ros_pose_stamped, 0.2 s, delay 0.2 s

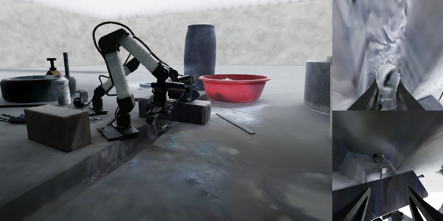R 182 -222 123, 24 57 -79, -66 69 30, 73. L 473 -11 61, 15 -24 -96, 64 -72 27, 30. Camera -331 -1163 394, 50 84 -23, 86 -51 -1
right_pose: {position: {x: 0.1822, y: -0.2224, z: 0.1229}, orientation: {x: -0.311, y: 0.892, z: 0.243, w: 0.220}}
right_gripper: {position: 0.0729}
left_pose: {position: {x: 0.4733, y: -0.0108, z: 0.0613}, orientation: {x: 0.926, y: 0.350, z: 0.027, w: 0.137}}
left_gripper: {position: 0.0297}

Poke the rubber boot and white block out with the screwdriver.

right_pose: {position: {x: 0.1823, y: -0.2222, z: 0.1229}, orientation: {x: -0.310, y: 0.892, z: 0.243, w: 0.220}}
right_gripper: {position: 0.0737}
left_pose: {position: {x: 0.4674, y: -0.0092, z: 0.0583}, orientation: {x: 0.929, y: 0.347, z: 0.014, w: 0.131}}
left_gripper: {position: 0.0000}
